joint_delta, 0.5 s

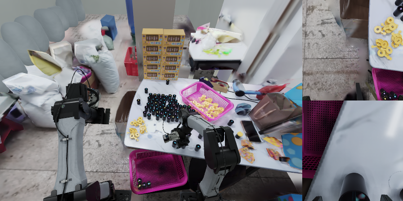R joints 11 105 67 -55 -16 -95, 292 -123 41, -9 27 -96, 96 28 -1, 62. L joints 14 76 99 -83 7 12, 276 276 318, 50 1 -87, 0 -100 0, 92. Camera -96 19 846, 68 2 -74, 3 -100 0

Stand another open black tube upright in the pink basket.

R502501501500503502456
